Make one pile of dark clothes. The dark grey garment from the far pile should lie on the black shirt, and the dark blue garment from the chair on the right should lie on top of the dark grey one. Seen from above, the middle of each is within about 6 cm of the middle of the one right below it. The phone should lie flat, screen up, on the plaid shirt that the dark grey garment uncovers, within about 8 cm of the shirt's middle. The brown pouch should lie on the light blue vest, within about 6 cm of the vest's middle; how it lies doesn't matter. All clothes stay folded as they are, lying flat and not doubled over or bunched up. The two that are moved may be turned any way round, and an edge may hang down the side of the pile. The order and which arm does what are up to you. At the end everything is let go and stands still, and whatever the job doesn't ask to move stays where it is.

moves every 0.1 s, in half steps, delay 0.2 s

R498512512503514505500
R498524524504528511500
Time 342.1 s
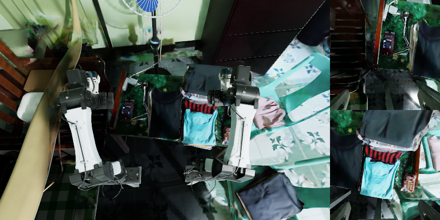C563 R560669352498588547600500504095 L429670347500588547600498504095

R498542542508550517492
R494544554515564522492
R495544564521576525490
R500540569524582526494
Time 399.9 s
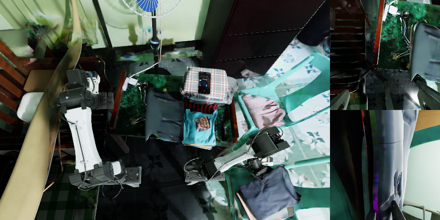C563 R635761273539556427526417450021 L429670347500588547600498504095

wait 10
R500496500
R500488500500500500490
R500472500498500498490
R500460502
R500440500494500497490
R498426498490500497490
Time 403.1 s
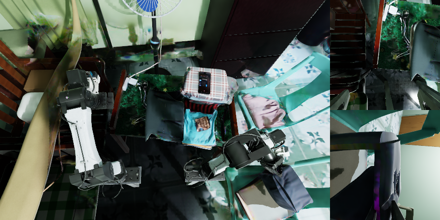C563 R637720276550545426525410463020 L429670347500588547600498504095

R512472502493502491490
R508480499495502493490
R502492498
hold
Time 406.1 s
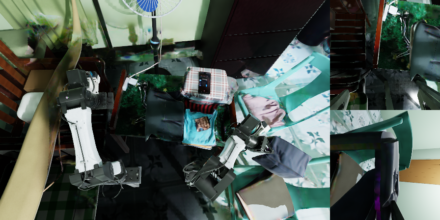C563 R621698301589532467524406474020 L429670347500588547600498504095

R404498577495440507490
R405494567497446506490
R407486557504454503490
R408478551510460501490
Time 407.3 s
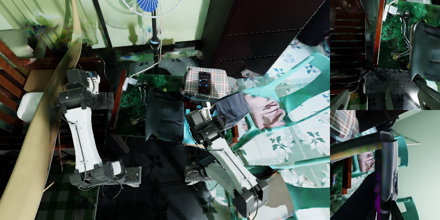C563 R568687339573531561545411491019 L429670347500588547600498504095

R371508523530472519490
R370514519531474521490
R369520513531476525490
R367524511532478527490
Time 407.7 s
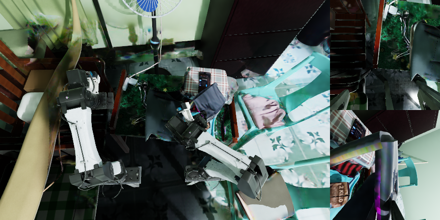C563 R544689344554528579553415494019 L429670347500588547600498504095

R365524510532478531490
R363524510534478531490
R373524513532482531490
R380526517528484526490
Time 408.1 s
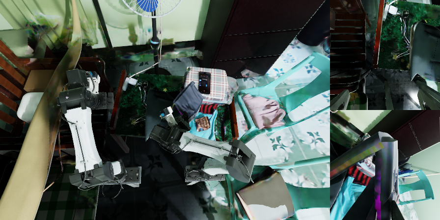C563 R522695345537525589564423495019 L429670347500588547600498504095

R400534521523490520490
R411538525520492515490
R416544532518498515490
R417550538516500515490
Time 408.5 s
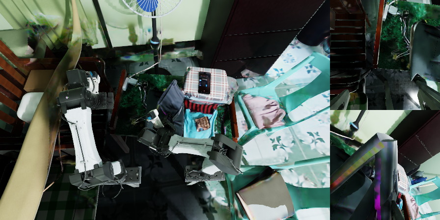C563 R503699348525519595575435493019 L429670347500588547600498504095

R417550540512500514490
R417544544512502514490
R410534547510500516490
R412540550507500509490
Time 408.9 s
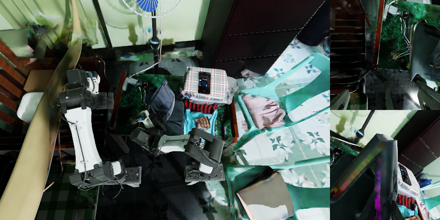C563 R490708353522514596578439491019 L429670347500588547600498504095

R414542550503500505490
R414544550
R442548536495500491490
R471552520489500478490
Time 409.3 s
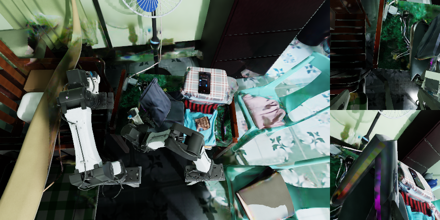C563 R476713360522511597582443488019 L429670347500588547600498504095

R517550496482502461490
R545552480475502450490
R567554470472502443490
R578548463472504441490
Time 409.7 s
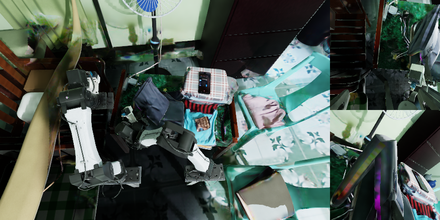C563 R471717363523513596577438489019 L429670347500588547600498504095

R589542459472504441490
R598540454472504441490
R603548449471502439490
R607556447467500438490
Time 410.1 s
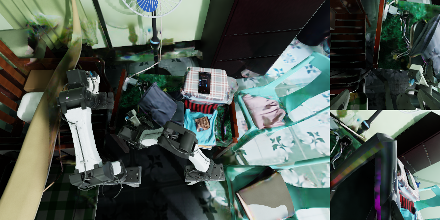C563 R480721359530516594561421494019 L429670347500588547600498504095

R592566455465500438490
R572568464462500440490
R542560478467502449490
R527562484471502453490
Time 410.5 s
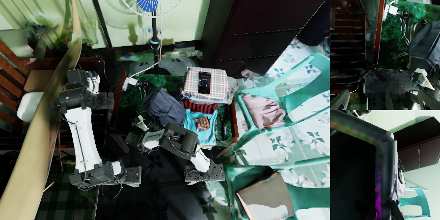C563 R491725353534517592540408502019 L429670347500588547600498504095

R518558489475502462490
R516548490478500468490
R518536490483500475490
R518532490485500480490
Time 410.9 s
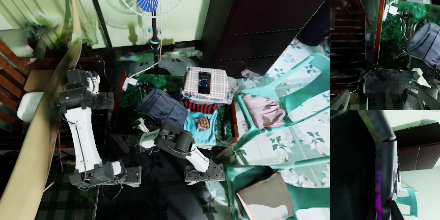C563 R493731352538520591525404510019 L429670347500588547600498504095

R518530490485500480490
R518530490487500480490
R518530490487502482490
R518530490487502482490
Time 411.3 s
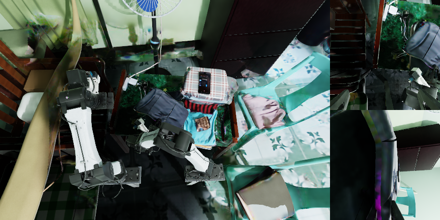C563 R493731352538520590524404512019 L429670347500588547600498504095

R515526492488502484490
R513516494493500491490
R507504497
R505502497
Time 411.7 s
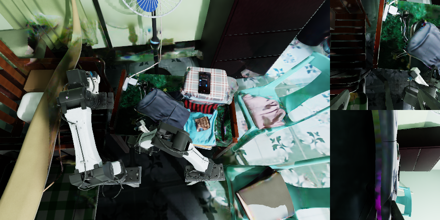C563 R494734352540522589517403516019 L429670347500588547600498504095

R505502497
R504500499
hold
hold
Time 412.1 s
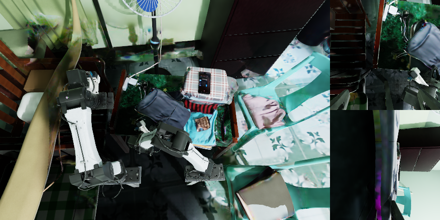C563 R495735351540522589516403517019 L429670347500588547600498504095

hold
R498496502
R498496502
R498496502
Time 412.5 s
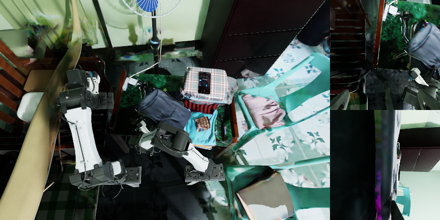C563 R495735351540522589515403517019 L429670347500588547600498504095

R498496502
R498496500
R498496500
R498496500
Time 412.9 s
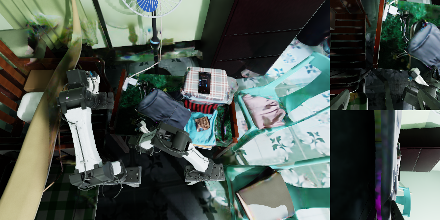C563 R495735351540522589515403517019 L429670347500588547600498504095

R500496500
R498496500
R498496500
R500496502495500503490
R500496502489500504490
R503496507476500511516
R505500509465498515516
R495506495459496518531
R485514480455496518518
R467524451457494514513
